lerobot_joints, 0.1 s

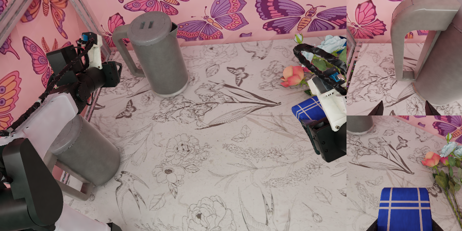R joints 36 61 54 -31 9 0, 284 -129 225, 72 33 -61, 48 -87 9, 51. L joints 15 94 67 -5 17 7, 479 386 192, 85 -7 -52, -5 -100 5, 45. Camera -2 4 700, 50 27 -82, 14 -96 -23
{"right_j1.pos": 36.5, "right_j2.pos": 60.6, "right_j3.pos": 53.8, "right_j4.pos": -31.1, "right_j5.pos": 9.2, "right_j6.pos": 0.3, "right_grip.pos": 56, "left_j1.pos": 15.3, "left_j2.pos": 94.4, "left_j3.pos": 66.8, "left_j4.pos": -4.8, "left_j5.pos": 16.9, "left_j6.pos": 7.4, "left_grip.pos": 49}

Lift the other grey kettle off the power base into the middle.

{"right_j1.pos": 36.5, "right_j2.pos": 60.6, "right_j3.pos": 53.8, "right_j4.pos": -31.1, "right_j5.pos": 9.2, "right_j6.pos": 0.3, "right_grip.pos": 11, "left_j1.pos": 14.6, "left_j2.pos": 94.9, "left_j3.pos": 66.7, "left_j4.pos": 5.8, "left_j5.pos": 14.4, "left_j6.pos": 5.4, "left_grip.pos": 47}
